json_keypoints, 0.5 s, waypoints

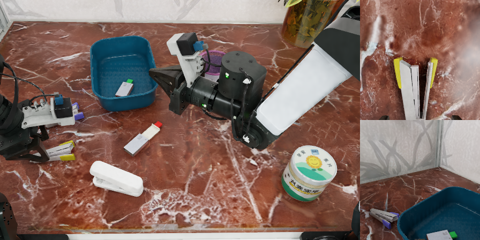R 310 60 159, 52 86 -2, 86 -52 -1, 0. L 207 292 48, 8 -32 -94, -97 -26 0, 52. Camera -164 24 571, 65 -2 -76, -1 -100 2
{"right": {"points": [247.8, -42.9, 161.2, 301.2, 65.0, 159.1, 318.3, 54.7, 158.9]}, "left": {"points": [197.2, 330.1, 161.1, 172.4, 282.4, 47.9, 241.9, 301.1, 47.7]}}

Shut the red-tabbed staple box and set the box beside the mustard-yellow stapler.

{"right": {"points": [247.8, -42.9, 161.3, 301.2, 65.0, 159.2, 318.3, 54.7, 159.1]}, "left": {"points": [198.2, 334.0, 172.6, 175.0, 286.6, 58.9, 245.0, 305.2, 60.0]}}
